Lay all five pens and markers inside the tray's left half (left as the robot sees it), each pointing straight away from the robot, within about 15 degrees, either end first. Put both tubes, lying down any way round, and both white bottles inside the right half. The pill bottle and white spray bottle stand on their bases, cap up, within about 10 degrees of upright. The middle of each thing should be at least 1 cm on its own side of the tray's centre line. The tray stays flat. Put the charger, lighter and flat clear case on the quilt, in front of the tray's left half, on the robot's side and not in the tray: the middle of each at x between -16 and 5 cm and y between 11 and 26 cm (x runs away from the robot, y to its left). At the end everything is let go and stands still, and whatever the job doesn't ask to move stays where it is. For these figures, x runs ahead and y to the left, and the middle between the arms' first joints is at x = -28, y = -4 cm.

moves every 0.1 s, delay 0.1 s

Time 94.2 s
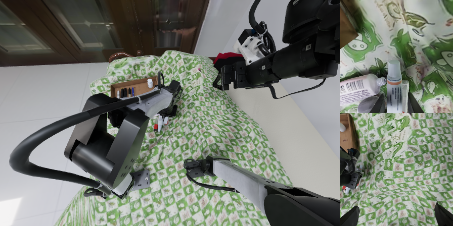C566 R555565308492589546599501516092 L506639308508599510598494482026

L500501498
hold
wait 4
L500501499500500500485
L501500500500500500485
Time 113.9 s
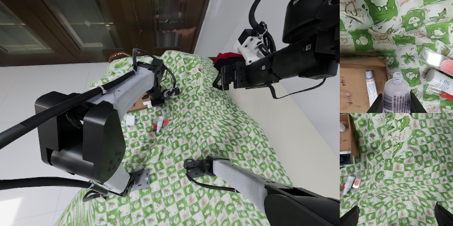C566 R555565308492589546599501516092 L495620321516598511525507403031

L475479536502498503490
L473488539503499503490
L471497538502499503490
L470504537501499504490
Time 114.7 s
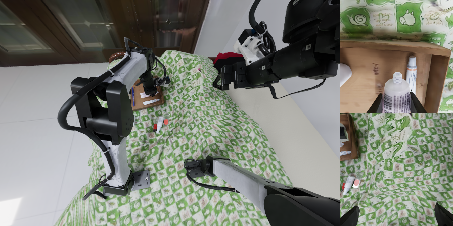C566 R555565308492589546599501516092 L482628338510599507530504405031

L497518510
L501514505
L502515500
L503514499
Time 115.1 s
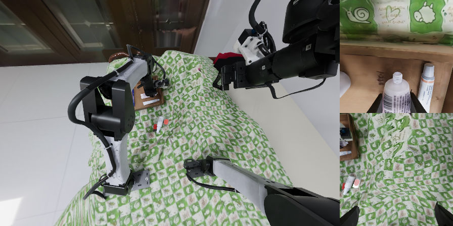C566 R555565308492589546599501516092 L481633341509599510530507405031

L504510499
L502509498
L500508499
L499509499
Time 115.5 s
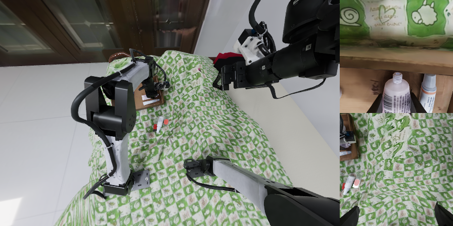C566 R555565308492589546599501516092 L482637340509599509529506405031

L499509499
L499510498
L499511498
L499511498
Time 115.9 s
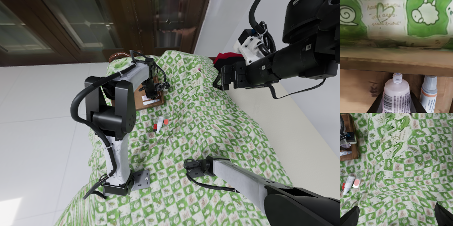C566 R555565308492589546599501516092 L482637340509599510529507405031

L499510498
L499510498
L499510498
L499510498
L499510498
L499510498
L499510498
L500493504503500500514
L503476511507500499512
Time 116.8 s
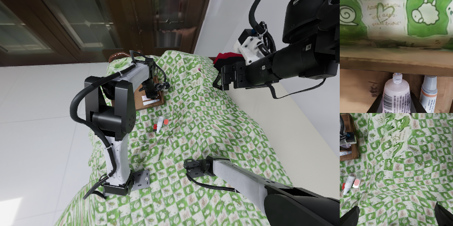C566 R555565308492589546599501516092 L482637341509599511529508405034

L503461509506499499508
L504447505505499498500
L506439505506491497500
L507438503506484496500
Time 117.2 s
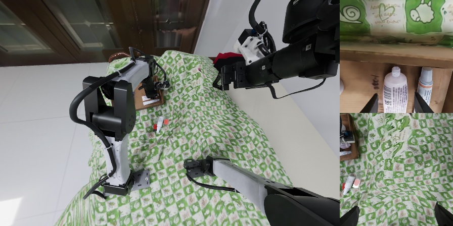C566 R555565308492589546599501516092 L482632340508599509531506405042

L511447492505479496500
L515458484504476496500
L518468476502474496500
L518476472501473496500
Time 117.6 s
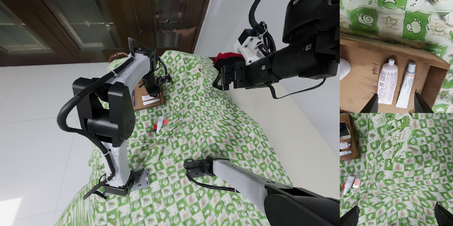C566 R555565308492589546599501516092 L487623333508599509553503415042

L517480473501472496500
L516479474502472496500
L516480474503471496500
L517481474502471496500
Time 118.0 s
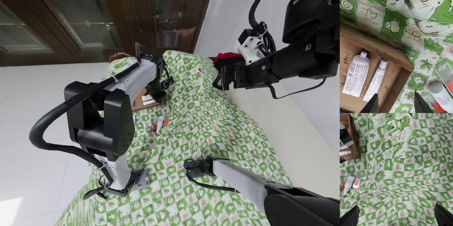C566 R555565308492589546599501516092 L493623324508599507570499429042

L517484474502471496500
L517487475502471496500
L516488474501471496500
L516488474501471496500
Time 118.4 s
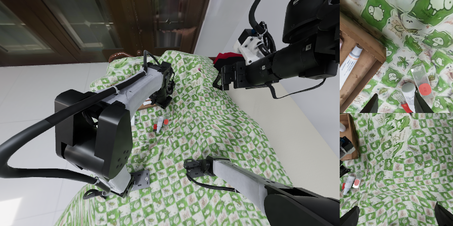C566 R555565308492589546599501516092 L499624313508600506586496449042

L516492477502471496500
L515495481503472496500
L509494489503478497500
L504497497503485498500
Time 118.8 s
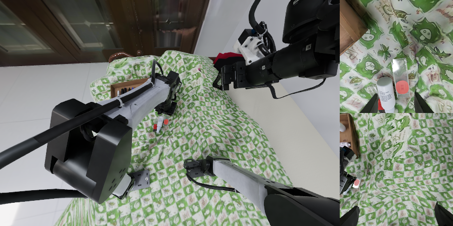C566 R555565308492589546599501516092 L504627305509599505596493472042

L501499504505491499500
L501501505505495500500
L500501504504497500500
L500501504503498500500
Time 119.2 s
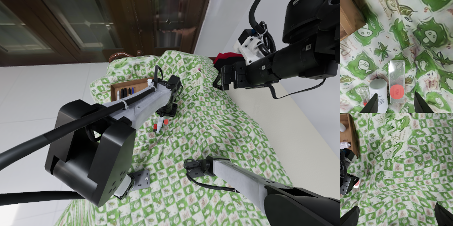C566 R555565308492589546599501516092 L505630306510599508597492479042

L499502504
L499504504
L499506503
L499508502
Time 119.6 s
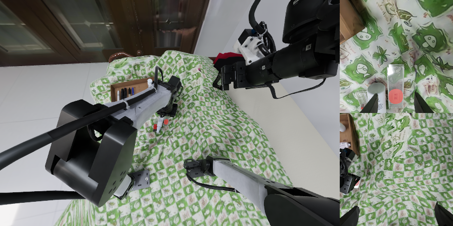C566 R555565308492589546599501516092 L505631306510599510598492479042

L499505502
L499502502
L499500502
L499499502
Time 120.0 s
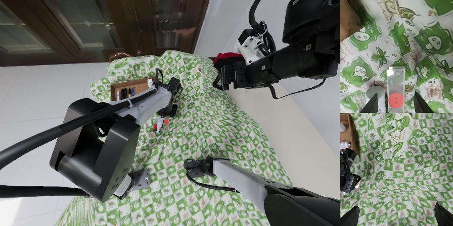C566 R555565308492589546599501516092 L505632306510599509598492480042

L499499502
L499499502
L499499502
L499499501
L499499502
L498499502
L498499502
L498499502
L499499501
L498499502
L499499501
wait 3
L500508502
L500516502
L499520500500500501500
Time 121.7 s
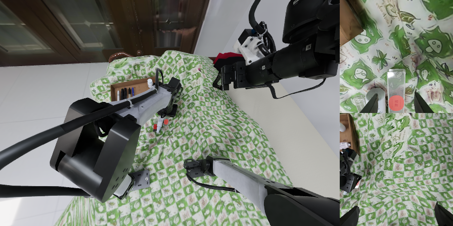C566 R555565308492589546599501516092 L506634308510599512598492480042

L499520498
L500515499
L500511500
L500509499501500501500
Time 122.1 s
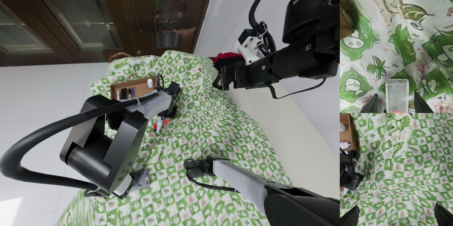C566 R555565308492589546599501516092 L506640307509599511598493480042

L499510499
L499510498
L499511498
L499511498
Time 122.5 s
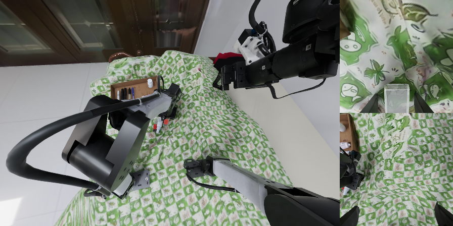C566 R555565308492589546599501516092 L506641308510599513598493479042

L498511498
L499511498
L498511498
L499511498
L499511498
L499511498
L499511498
L498511498
L500506499499500501477
L501500501500500500477
L501492506502500499489
L505483510504500497493
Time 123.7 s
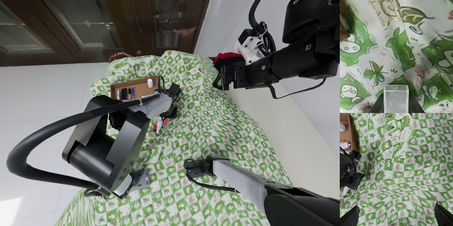C566 R555565308492589546599501516092 L506641308509599514598494479027

L509469510505500497493
L513454510505500497493
L501446506505500498490
L488443503506499498490
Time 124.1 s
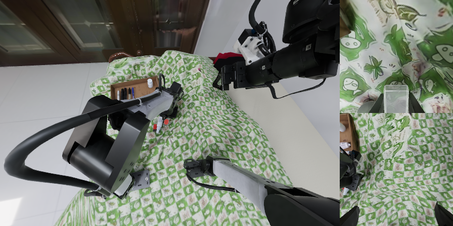C566 R555565308492589546599501516092 L507636307508599511598494479027

L475455496505499499490
L468469492505500499490
L461483485503500501490
L459490478
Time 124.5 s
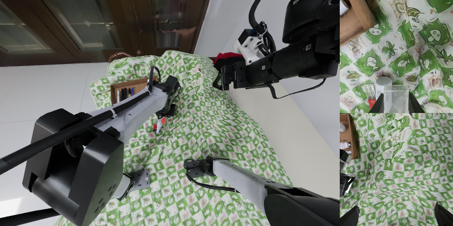C566 R555565308492589546599501516092 L497627302508599513598495481027

L459490479501502502490
L460488481502503501490
L460488481502503501490
L460491478501503501490
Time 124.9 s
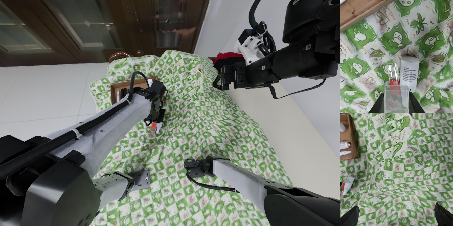C566 R555565308492589546599501516092 L486627295506599512598496482027

L461492477501504501490
L462493477501504500490
L462494477501504499490
L463496477501504499490
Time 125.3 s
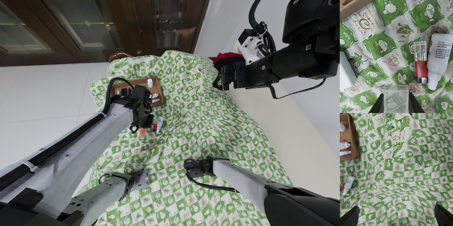C566 R555565308492589546599501516092 L472627288504599511599498483027

L465500478501505499490
L467504479501506499490
L471505481501506498490
L483501489502506498490
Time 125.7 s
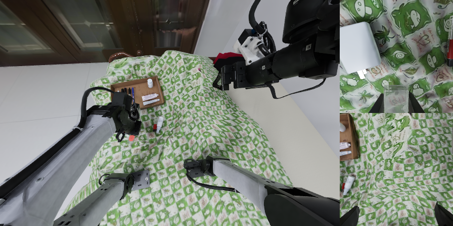C566 R555565308492589546599501516092 L460630279503600508599499483027

L494506498503506499490
L501511503504505500490
L501514501502503500490
L501514499
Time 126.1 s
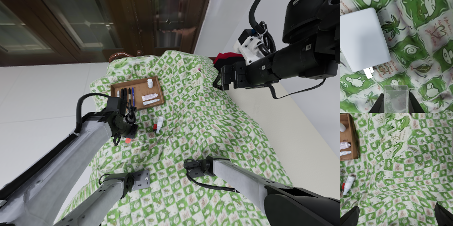C566 R555565308492589546599501516092 L458633279502599511598500480027

L500512499500502501490
L501508499
L501507499
L500507499
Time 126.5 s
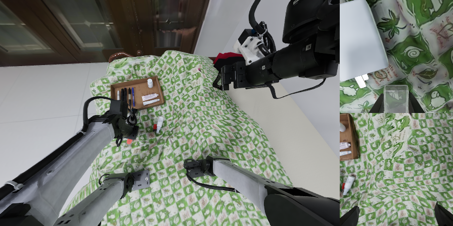C566 R555565308492589546599501516092 L458637279502599511598500480027

L500509498
L501512498
L501512497
L501511497
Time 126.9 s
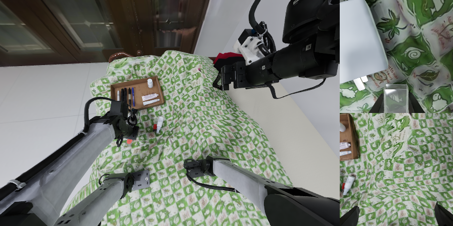C566 R555565308492589546599501516092 L458638279501599512598501480027

L501509497
L501507496
L501507496
L501507496
L501507496
L501507496
L501507496
L500499504501501500514
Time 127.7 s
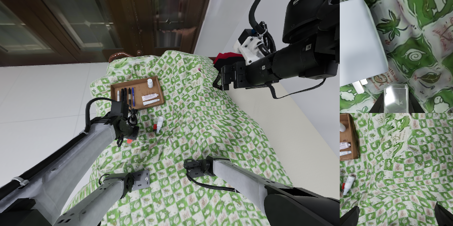C566 R555565308492589546599501516092 L458638279501599512598501480027

L500490512505500500510
L500475510505500500506
L501460509506501501500
L515458512515503501500
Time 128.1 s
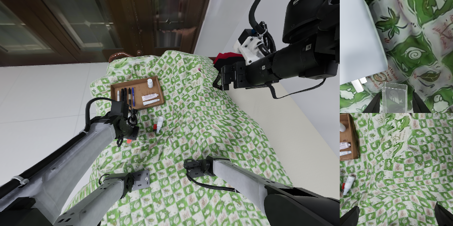C566 R555565308492589546599501516092 L458636278501599510598501479038

L529464515524505502500
L524477509518502501500
L524486504515500500500
L527489508518499501500
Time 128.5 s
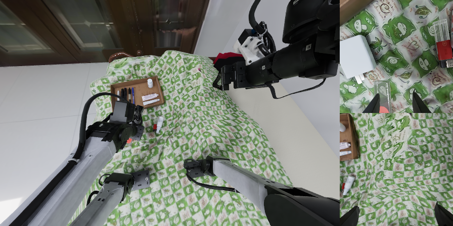C566 R555565308492589546599501516092 L467627282501595531596508473038

L522489506515499500500
L522489506516498499500
L526489509519498499500
L521491506515499499500
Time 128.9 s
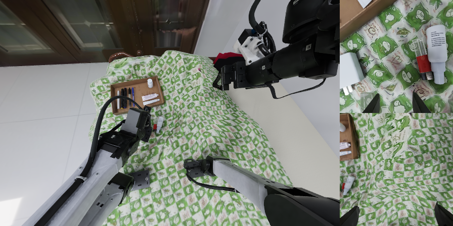C566 R555565308492589546599501516092 L479625285504587549595512470038

L521492508515497499500
L526493512518498499500
L522495509515498500500
L515503509514496501500
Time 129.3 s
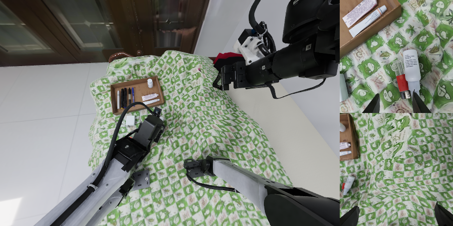C566 R555565308492589546599501516092 L489623288509577564594515469038

L514504512515496500500
L513505511514497500500
L504510506509497501500
L498512503505496502500
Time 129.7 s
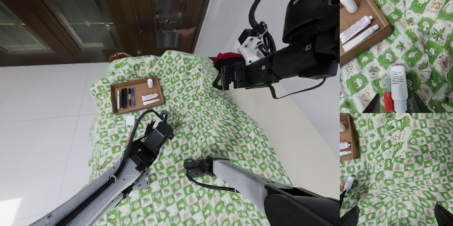C566 R555565308492589546599501516092 L496625292510565575595517472038

L496512501502497502500
L498509501502497501500
L499507501502498500500
L499507501
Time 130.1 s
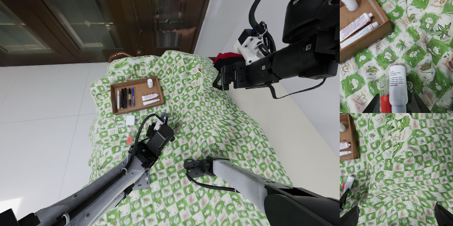C566 R555565308492589546599501516092 L495630292508564577595519475038

L499506501
L500506501502498500500
L500504501
L498502500
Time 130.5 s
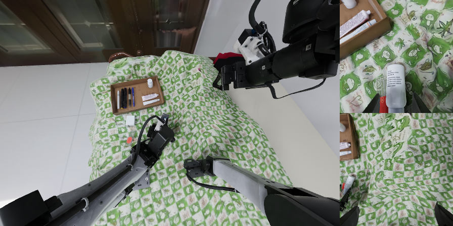C566 R555565308492589546599501516092 L496632292507563577595519475038

L498499501
L499497502
L500497501
L500497501
L500497501
L499497502
L499497502
L500497501
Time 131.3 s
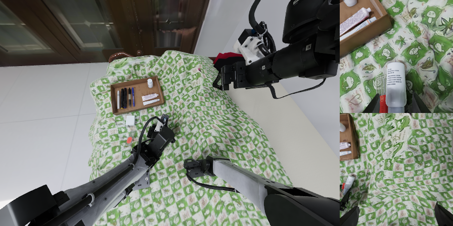C566 R555565308492589546599501516092 L495633292506563577595519476038

L500497502
L500497502
L500497502
L500497502
L500497501
L500497501
L500497502
L500497502
L500497501
L500497501
L500497502
L500497502
L500497502
L500497502
L500497501
L500497501
L499503503501499500510
L499507504502499500510
L497511502501498501505
L494513500500498503500
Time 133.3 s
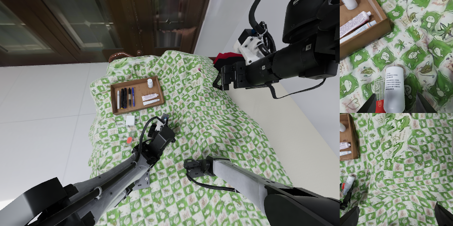C566 R555565308492589546599501516092 L496634293507561579596519477047

L495511501500498502500
L496510501
L495510501500498502500
L495508501
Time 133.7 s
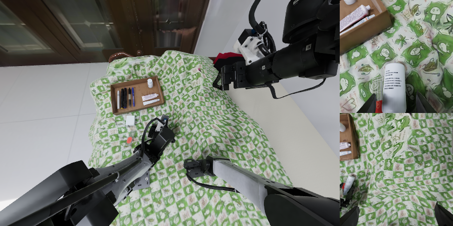C566 R555565308492589546599501516092 L496637293505561579596520479047

L495506500
L496503500
L497501501
L497501501
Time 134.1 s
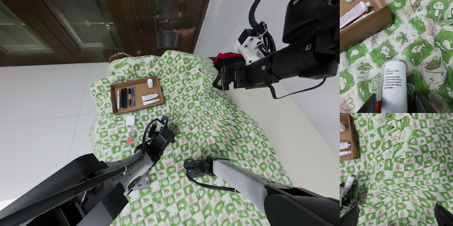C566 R555565308492589546599501516092 L495638293504561579596521479047

L498501500
L498501500
L498501501
L497501501
L497501501
L498500500
hold
L498500500
L497500501
L497500501
L498500500
L500500501500500500474
L500501501500500500474
L500500501500500500488
L501501501500500500492
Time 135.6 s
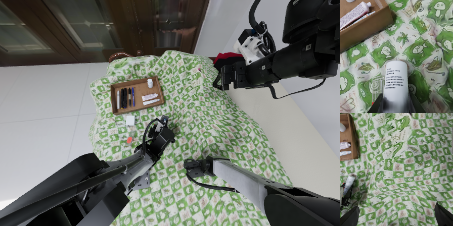C566 R555565308492589546599501516092 L495638294504560580596521480029

L504494505502500498492
L508487509504500496492
L512472509503499496490
L515457509503498496490
